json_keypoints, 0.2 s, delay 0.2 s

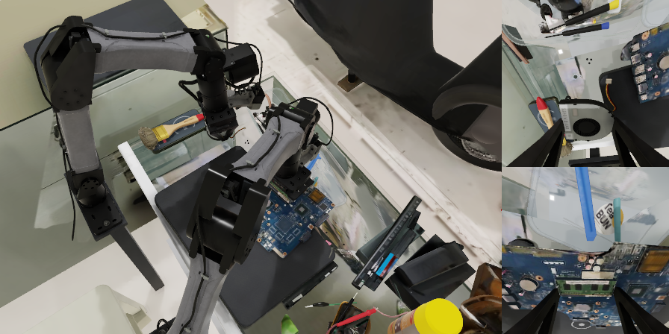R 383 -15 52, -1 -1 -100, 22 -97 1, 74. L 338 188 98, 6 -1 -100, -22 -97 0, 63. Camera 78 -343 872, 29 43 -85, 84 -55 0
{"right": {"points": [384.2, -13.6, 171.9, 372.6, 31.0, 51.5, 393.6, -60.9, 52.4]}, "left": {"points": [331.5, 188.7, 217.3, 329.1, 147.2, 97.4, 347.7, 228.0, 97.7]}}

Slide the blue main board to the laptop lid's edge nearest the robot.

{"right": {"points": [381.7, -13.5, 181.1, 370.6, 24.2, 60.9, 388.4, -53.3, 61.3]}, "left": {"points": [331.4, 188.8, 217.3, 330.3, 152.4, 97.3, 346.6, 223.3, 97.7]}}
